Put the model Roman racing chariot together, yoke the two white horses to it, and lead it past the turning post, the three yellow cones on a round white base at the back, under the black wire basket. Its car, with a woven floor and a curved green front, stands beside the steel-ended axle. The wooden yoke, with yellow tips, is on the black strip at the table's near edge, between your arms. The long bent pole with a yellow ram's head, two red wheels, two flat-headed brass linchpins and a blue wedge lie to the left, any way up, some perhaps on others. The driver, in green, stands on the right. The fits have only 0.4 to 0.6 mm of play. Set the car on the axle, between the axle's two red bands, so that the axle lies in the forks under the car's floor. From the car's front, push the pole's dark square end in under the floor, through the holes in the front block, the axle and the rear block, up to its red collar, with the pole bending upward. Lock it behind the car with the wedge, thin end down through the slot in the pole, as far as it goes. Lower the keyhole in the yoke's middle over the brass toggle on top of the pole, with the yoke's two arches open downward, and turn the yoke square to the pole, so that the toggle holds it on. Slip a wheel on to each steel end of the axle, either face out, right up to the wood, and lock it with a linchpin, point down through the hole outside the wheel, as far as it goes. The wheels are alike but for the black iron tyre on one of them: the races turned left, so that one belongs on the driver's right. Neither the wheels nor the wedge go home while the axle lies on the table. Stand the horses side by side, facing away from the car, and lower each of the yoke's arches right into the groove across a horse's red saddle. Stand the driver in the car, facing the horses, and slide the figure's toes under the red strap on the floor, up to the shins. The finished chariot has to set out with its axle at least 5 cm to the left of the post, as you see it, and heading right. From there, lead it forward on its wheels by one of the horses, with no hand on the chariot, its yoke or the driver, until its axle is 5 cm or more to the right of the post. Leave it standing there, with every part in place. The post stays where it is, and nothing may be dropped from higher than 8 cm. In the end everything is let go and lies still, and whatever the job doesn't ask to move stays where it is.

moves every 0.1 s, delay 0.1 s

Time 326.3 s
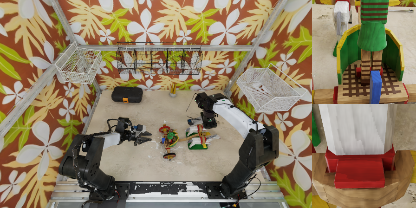C551 R583674340527596500503499600017 L496682329595531502502500400029

R500500500500501500484
R500500500500501500484
R500500500
R500500500
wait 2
R502500501
R505499501500499500490
R508499501
R510499501
R512499501
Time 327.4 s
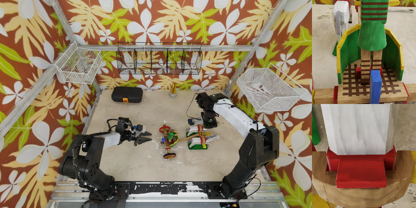C551 R583674340526597500504499600017 L496682329595531502502500400029

R513499501
R516499501500497499490
R519499501500497498490
R523499501500496498490
R525499500500496498490
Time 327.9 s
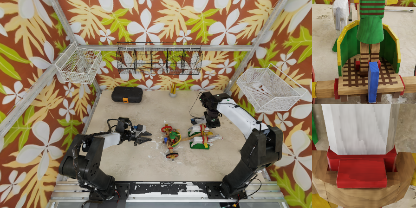C551 R588674340525597500505499600017 L496682329595531502502500400029

R526499500500496498490
R526499500500496498490
R526499500500496497490
R525499500500496497490
R526499501500496497490
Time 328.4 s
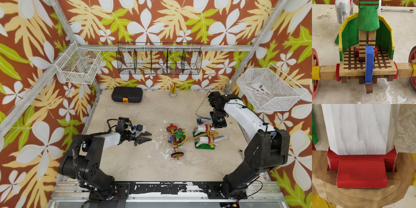C551 R596674340524597500505499600017 L496682329595531502502500400029

R526499501500496497490
R526499501500496497490
R526499501500496497490
R526499501500496497490
R526499501500496498490
